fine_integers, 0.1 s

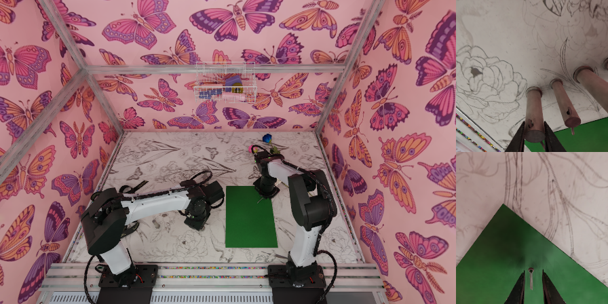R 313 -219 24, -1 0 -100, -75 -66 0, 18. L 176 52 63, 0 1 -100, 89 -45 -1, 19. Camera -126 -62 882, 63 1 -78, 0 -100 -1
31315,-21888,2385,28641,-12859,-109,1811,17583,5225,6272,-26653,-16465,4,1939

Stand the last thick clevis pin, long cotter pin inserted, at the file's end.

31421,-21812,1966,28713,-12829,-65,1781,17573,5235,5979,-26560,-16408,45,3181
